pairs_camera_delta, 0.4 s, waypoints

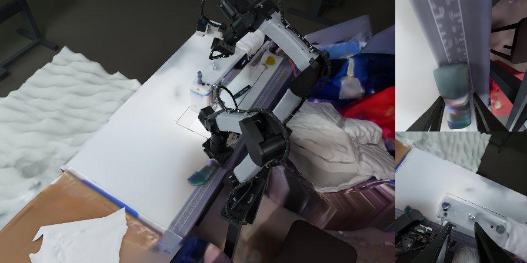R 54 -275 1175, -54 35 77, 15 -85 50, 42. L 73 111 1284, 0 62 79, 73 54 -42, 48. Camera 1097, 0 -61 -79

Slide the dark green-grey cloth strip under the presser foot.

R: position x=+0 y=-1 z=+0 rotation rx=-0.1 ry=-0.5 rz=-0.3 grip=-1 | L: position x=+0 y=-1 z=+6 rotation rx=+0.1 ry=+0.0 rz=-0.4 grip=-48
